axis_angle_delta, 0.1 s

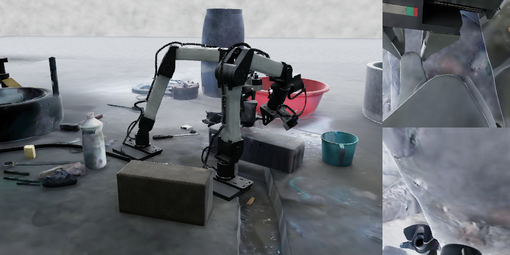R 307 -212 156, 23 42 -88, -97 10 -21, 20. L 275 -134 206, -6 -54 -84, -100 8 2, 65. Camera -885 -864 558, 71 64 -31, 67 -74 0

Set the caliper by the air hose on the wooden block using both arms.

right position: -0.3 0.1 -0.4; rotation: 0.85 0.52 0.06 1.5; gripper: 1.6
left position: -0.1 -0.5 -2.1; rotation: 0.97 -0.22 -0.06 1.4; gripper: 2.4
